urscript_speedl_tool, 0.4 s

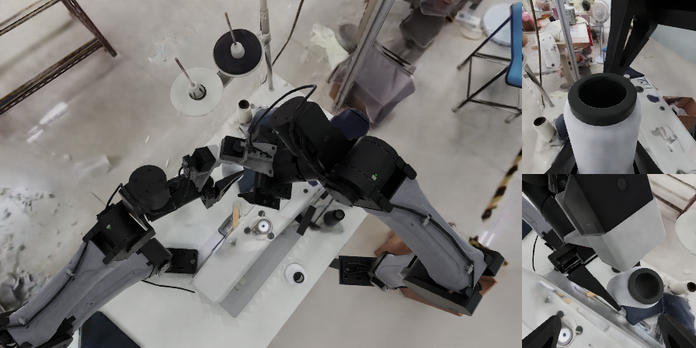R -39 523 142, -71 70 10, 13 -1 99, 91. L -74 579 170, 80 30 52, 55 -2 -84, 46. Camera 890, -2 97 25, 100 2 0

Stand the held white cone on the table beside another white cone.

speedl(in_tool([0.031, 0.001, 0.030, 0.00, 0.00, 0.00]), a=5) # right
rq_move(1) # right
speedl(in_tool([-0.025, 0.024, -0.005, -0.09, 0.00, 0.02]), a=5) # left
rq_move(181) # left
